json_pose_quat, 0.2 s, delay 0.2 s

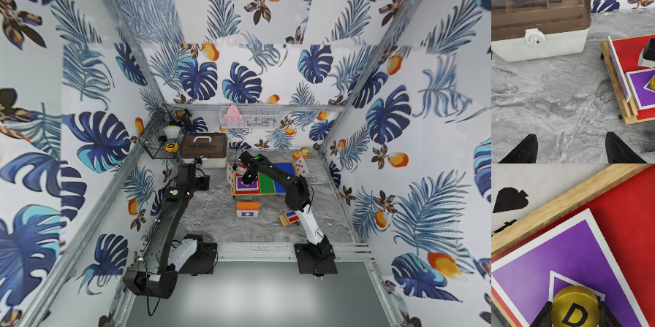R 376 51 104, 12 22 -97, 90 -45 1, 39. L 284 278 270, 73 -6 -69, -9 -100 -1, 60. Camera -122 62 899, 63 0 -78, 0 -100 1
{"right": {"position": [0.376, 0.051, 0.104], "rotation": [0.065, -0.843, -0.523, -0.110], "gripper": 0.039}, "left": {"position": [0.284, 0.278, 0.270], "rotation": [0.015, 0.917, -0.044, 0.396], "gripper": 0.060}}

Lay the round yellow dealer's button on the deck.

{"right": {"position": [0.375, 0.049, 0.102], "rotation": [0.067, -0.843, -0.522, -0.110], "gripper": 0.060}}
